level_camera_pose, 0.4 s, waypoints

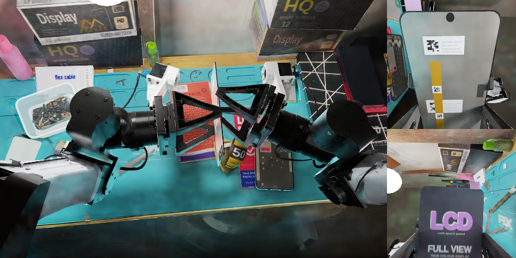R 72 496 229, -92 2 39, 1 100 -1, 73. L 53 495 195, 99 1 12, 1 -100 3, 73. Camera 653, 5 94 35, 100 -5 0
R518624307408502539501600499073 L513624299599501512501400503073

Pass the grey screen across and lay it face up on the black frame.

R518624307408501539501600499066 L513624299599502512502400503088
